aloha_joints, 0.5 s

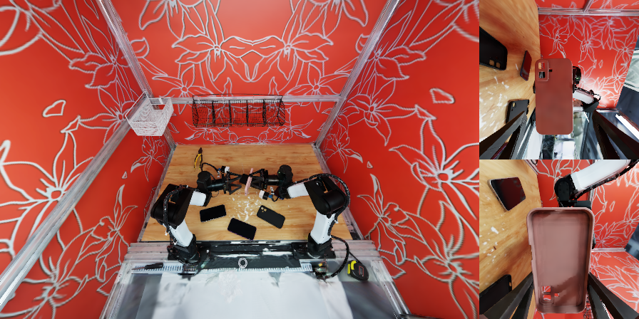R joints 23 107 42 62 -65 -90, 316 -10 161, 6 100 -2, 4 2 100, 74. L joints -15 98 31 65 65 -89, 295 56 171, 15 -99 0, 2 0 100, 94. Camera -142 51 867, 65 0 -76, -1 -100 -1
[-0.263, 1.716, 0.542, 1.142, 1.128, -1.562, 1.00, 0.407, 1.873, 0.741, 1.088, -1.130, -1.567, 0.79]

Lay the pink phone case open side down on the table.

[-0.263, 1.717, 0.540, 1.144, 1.128, -1.562, 1.00, 0.411, 1.862, 0.763, 1.093, -1.129, -1.574, 0.67]
